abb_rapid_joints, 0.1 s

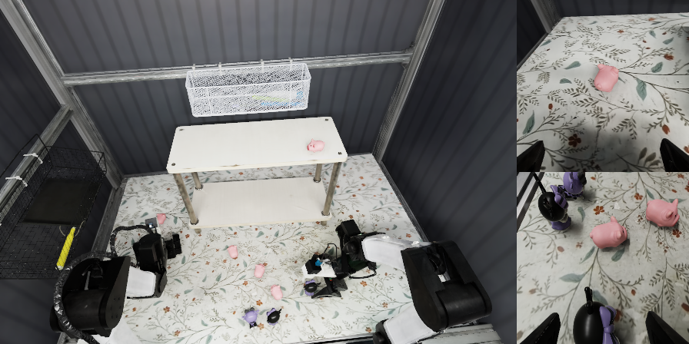R joints 8 87 35 -36 -48 -89, 191 -150 44, -8 75 -66, 99 12 2, 73. L joints -3 99 25 47 -15 -2, 397 330 48, 86 22 -45, 20 -98 -10, 94. Camera -120 10 874, 69 -4 -72, -10 -99 -4
T_ROB_R: MoveAbsJ [7.7,86.9,34.7,-36.1,-48.2,-89.2], vmax, fine, tool0;
T_ROB_R: g_MoveTo 72.8;
T_ROB_L: MoveAbsJ [-2.9,99.4,25.1,46.7,-14.8,-1.6], vmax, fine, tool0;
T_ROB_L: g_MoveTo 93.8;

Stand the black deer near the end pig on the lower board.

T_ROB_R: MoveAbsJ [8.3,87.1,33.1,-34.0,-48.9,-87.6], vmax, fine, tool0;
T_ROB_R: g_MoveTo 64.3;
